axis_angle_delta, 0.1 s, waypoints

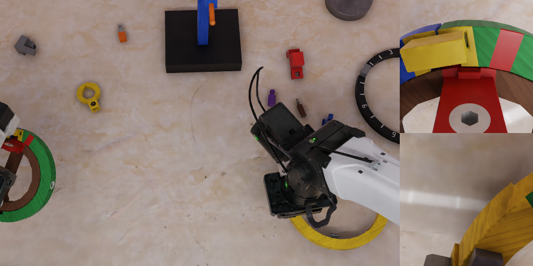R 196 -156 49, -1 -1 -100, 16 -99 0, 17. L 201 285 172, 38 -18 -91, -42 -91 0, 12. Camera -6 -1 845, 39 0 -92, 0 -100 0

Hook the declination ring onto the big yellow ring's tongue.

right position: 3.0 4.8 0.1; rotation: 0.01 -0.01 -1.00 22.7; gripper: 0.1
left position: 0.0 -0.1 0.0; rotation: -0.87 -0.39 -0.29 0.3; gripper: 0.0
